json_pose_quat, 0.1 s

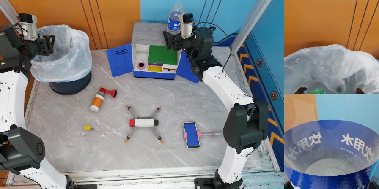R 603 -151 298, 91 39 -13, 40 -92 -1, 89. L 564 377 323, 92 -14 -37, -16 -99 0, 60. Camera 2 18 860, 47 -3 -88, -5 -100 0
{"right": {"position": [0.603, -0.151, 0.298], "rotation": [0.138, -0.737, -0.148, -0.645], "gripper": 0.089}, "left": {"position": [0.564, 0.377, 0.323], "rotation": [0.042, 0.826, -0.066, 0.558], "gripper": 0.060}}

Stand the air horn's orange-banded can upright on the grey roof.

{"right": {"position": [0.604, -0.151, 0.316], "rotation": [0.137, -0.716, -0.149, -0.668], "gripper": 0.090}, "left": {"position": [0.530, 0.355, 0.349], "rotation": [0.013, 0.846, -0.074, 0.528]}}
